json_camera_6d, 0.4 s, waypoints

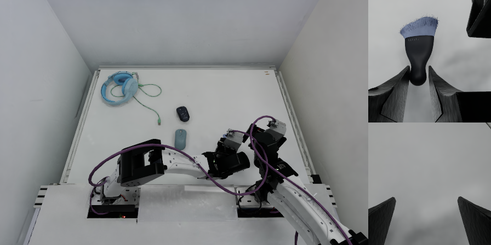R 324 61 816, 31 -56 77, 91 41 -8, 92. L 182 111 824, 33 -50 80, 92 36 -16, 26. Camera 856, 0 -49 -87
{"right": {"position": [0.324, 0.061, 0.816], "rotation": [0.271, -0.724, -0.635, 0.910, 0.408, -0.077], "gripper": 0.092}, "left": {"position": [0.182, 0.111, 0.824], "rotation": [0.209, -0.792, -0.574, 0.921, 0.357, -0.157], "gripper": 0.026}}

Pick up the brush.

{"right": {"position": [0.324, 0.060, 0.816], "rotation": [0.271, -0.723, -0.635, 0.910, 0.408, -0.077], "gripper": 0.092}, "left": {"position": [0.182, 0.106, 0.816], "rotation": [0.194, -0.794, -0.576, 0.922, 0.349, -0.170], "gripper": 0.000}}
